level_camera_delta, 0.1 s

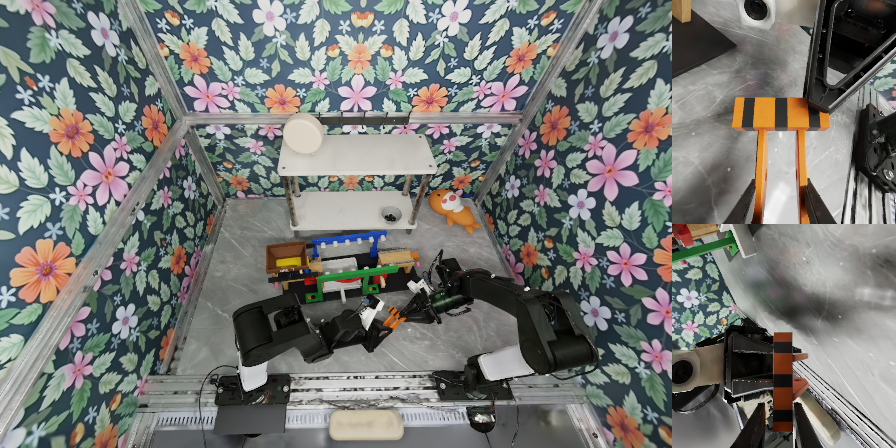R 209 808 300, -86 48 -19, 51 82 -25, 20. L 153 845 277, 88 40 28, 46 -50 -74, 30. Camera 908, 0 78 63, 100 0 0

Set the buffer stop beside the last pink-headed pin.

R500502499500500500499 L500500500500500500485
